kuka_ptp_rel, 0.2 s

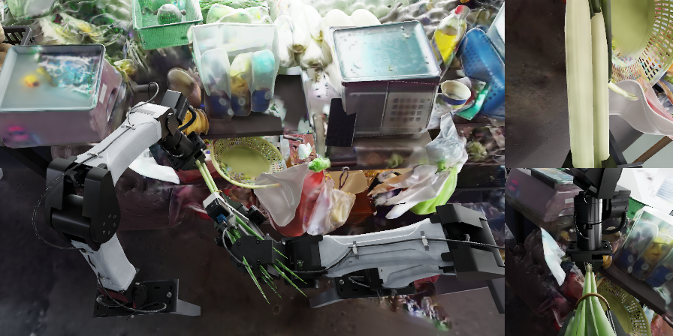R joints 87 81 50 11 55 0, 157 64 152, 85 49 -20, 53 -79 29, 24. L joints -19 107 83 -59 21 -52, 333 131 4, -2 -38 -93, 53 -79 31, 16. Camera -83 10 751, 47 -3 -88, -7 -100 -1

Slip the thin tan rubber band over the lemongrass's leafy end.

R: PTP_REL {A1 -0.97, A2 0.79, A3 -0.52, A4 1.84, A5 -0.93, A6 -0.53}
R: GRIP(20.7)
L: GRIP(0.0)
